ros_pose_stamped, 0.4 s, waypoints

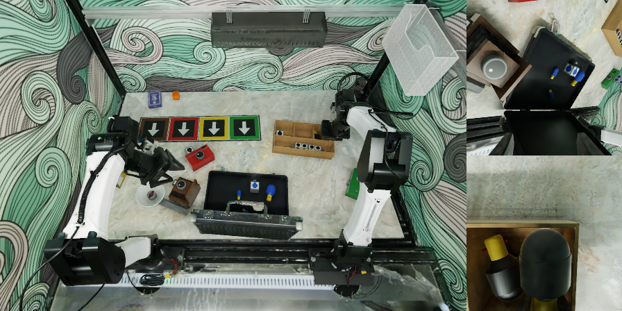R 460 -340 52, 28 -2 -96, -13 -99 -2, 16. L 213 220 210, 16 -56 -81, 39 -72 57, 51. Camera -136 26 888, 52 2 -85, 1 -100 -2
right_pose: {position: {x: 0.4595, y: -0.3398, z: 0.0521}, orientation: {x: -0.988, y: 0.064, z: -0.140, w: 0.001}}
right_gripper: {position: 0.0161}
left_pose: {position: {x: 0.2128, y: 0.2196, z: 0.2103}, orientation: {x: 0.927, y: 0.216, z: 0.013, w: 0.307}}
left_gripper: {position: 0.0508}

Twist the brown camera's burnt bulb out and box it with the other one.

right_pose: {position: {x: 0.4563, y: -0.3394, z: 0.0359}, orientation: {x: -0.990, y: 0.064, z: -0.124, w: 0.001}}
right_gripper: {position: 0.0000}
left_pose: {position: {x: 0.2126, y: 0.2194, z: 0.2103}, orientation: {x: 0.927, y: 0.216, z: 0.013, w: 0.307}}
left_gripper: {position: 0.0517}
